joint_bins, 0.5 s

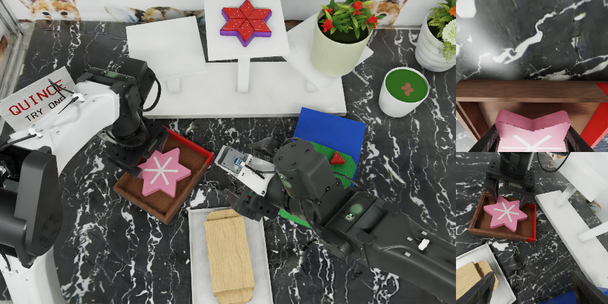R joints 46 77 48 -6 -1 -24, 278 -9 166, 55 60 -58, 83 -46 32, 83. L joints -16 116 86 -62 8 -75, 348 185 46, -7 -11 -99, 86 -51 0, 65. Camera -17 6 836, 44 1 -90, 2 -100 -1

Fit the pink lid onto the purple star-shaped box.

128 127 127 128 128 127 238 115 110 134 137 146 112 145
